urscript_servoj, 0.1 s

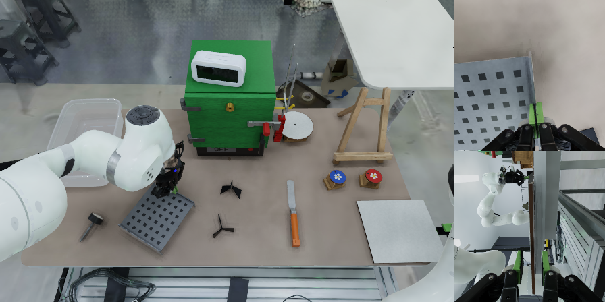R joints -24 61 -44 -94 48 41 -93, 296 -645 2, -2 100 1, -1 1 -100, 28. L joints -2 -12 -27 -141 -8 131 -86, 391 175 69, -1 -1 -100, 87 -49 0, 3. Camera 1 -1 867, 56 1 -83, 1 -100 -1
servoj([-0.4178, 1.0572, -0.7698, -1.6358, 0.8428, 0.7162, -1.6170]) # right
rq_move(173) # right
servoj([-0.0387, -0.2137, -0.4668, -2.4602, -0.1352, 2.2814, -1.4932]) # left
rq_move(245) # left

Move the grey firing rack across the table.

servoj([-0.0325, -0.2298, -0.4974, -2.4789, -0.1474, 2.2988, -1.6730]) # left
rq_move(255) # left
